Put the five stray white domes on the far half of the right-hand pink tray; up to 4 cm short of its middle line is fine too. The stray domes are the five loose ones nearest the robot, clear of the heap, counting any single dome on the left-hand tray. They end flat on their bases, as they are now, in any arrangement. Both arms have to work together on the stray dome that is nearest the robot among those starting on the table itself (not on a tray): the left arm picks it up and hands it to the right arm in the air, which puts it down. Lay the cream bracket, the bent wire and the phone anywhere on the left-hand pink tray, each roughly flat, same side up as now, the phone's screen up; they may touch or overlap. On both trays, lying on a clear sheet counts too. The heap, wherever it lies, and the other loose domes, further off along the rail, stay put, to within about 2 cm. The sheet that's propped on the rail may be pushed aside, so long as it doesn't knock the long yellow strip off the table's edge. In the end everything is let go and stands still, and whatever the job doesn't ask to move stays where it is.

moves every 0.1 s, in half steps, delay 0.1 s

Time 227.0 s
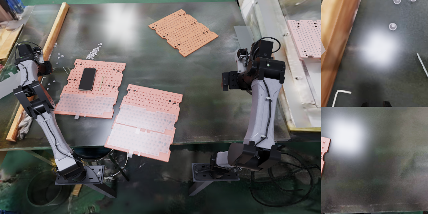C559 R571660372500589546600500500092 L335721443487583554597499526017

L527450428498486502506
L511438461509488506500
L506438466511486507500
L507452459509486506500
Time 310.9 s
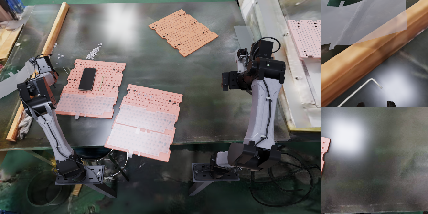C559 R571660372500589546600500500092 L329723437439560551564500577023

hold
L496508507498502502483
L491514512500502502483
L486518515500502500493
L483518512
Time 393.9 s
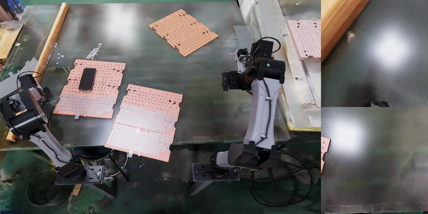C559 R571660372500589546600500500092 L340724400467581549583500555011

L505472505505502503500
L505488503
L506498501
L504498501
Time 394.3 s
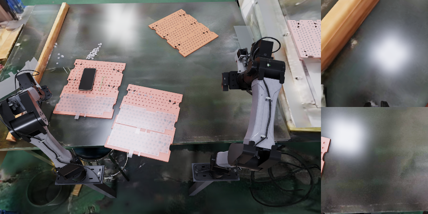C559 R571660372500589546600500500092 L340720401466579552583500555011

hold
hold
L504498501
L504498501
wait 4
R477516501507494504460 L532492503499510496500
R452530501515486506460 L563486504499518494500
R434542501521482509460 L589482506498524491500
R439518509526484510465 L577490505498522491500
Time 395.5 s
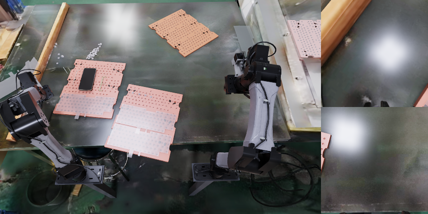C559 R568665370498589545600500503048 L344718401469579553586499552011

R440510519532484511474 L577494503496522489500
R435514524534484514491 L580500500492522488500
R423526521534480514500 L591500496493524486500
R437512523530484513500 L580498500494522488500
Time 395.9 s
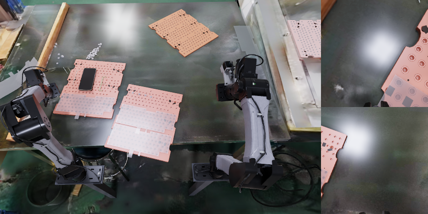C559 R558672369490585552599503513017 L356715402477580555591496542011

R439508525532486513500 L579498497494522488500
R435510526533486516500 L580498498492524488500
R421522521533482516500 L593496499493526486500
R436508520531486515500 L579496497494522488500
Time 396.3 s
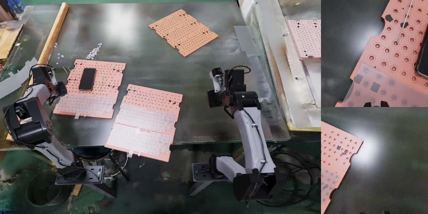C559 R549679369482579559597505523017 L369713403487582556595493532011

R437502525533486516500 L576492499494522488500
R435504526535486518500 L578490499494522488500
R424516519535480518500 L592488503495526487500
R438504521531486517500 L577486505496522489500
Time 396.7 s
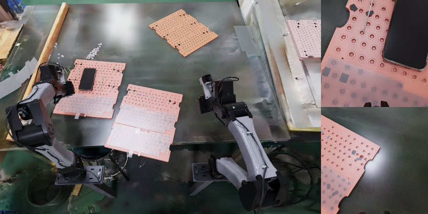C559 R539686369472572564594507533017 L381712403498584554597489521011

R435498522533486518500 L574478507499522487500
R431496525537484519500 L576472509499522487500
R422506519539482519500 L589466514501524488500
R438498519533486518500 L576468515501520488500
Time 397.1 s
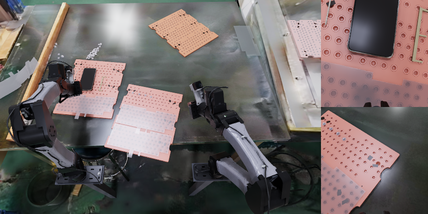C559 R529693369462565566590508543017 L393711402508585552598485510011

R439490523537488519500 L576470507501520488500
R435488526538488521500 L578472501499520485500
R425502522538484521500 L588472500497524485500
R438500521533488518500 L577472503499520485500
